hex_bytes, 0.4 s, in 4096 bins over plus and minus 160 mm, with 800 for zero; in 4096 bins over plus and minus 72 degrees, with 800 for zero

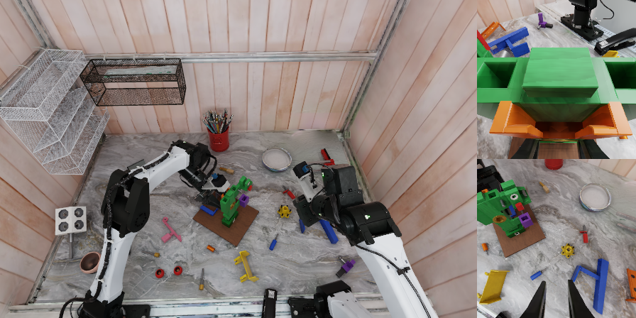R 165 618 353, -33 74 58, 87 -1 50, 20. L -46 746 418, 73 50 -47, -54 0 -84, 35. Camera 858, 0 77 63, 100 1 0

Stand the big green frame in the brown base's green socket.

800800800800800800D137E28008107FF7FB7FDD1A
